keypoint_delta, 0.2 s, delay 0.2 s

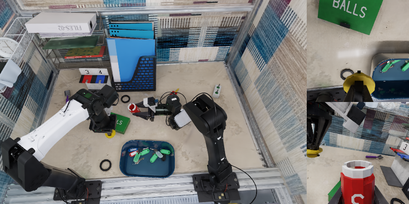R -89 747 461, -100 -5 -3, -2 -18 98, 40. L -195 728 343, 8 100 3, 100 -8 -1, 12. Camera 889, 0 83 56, 100 0 0

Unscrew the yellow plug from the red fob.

R500500500499493539501507461 L485608485469503493492498493
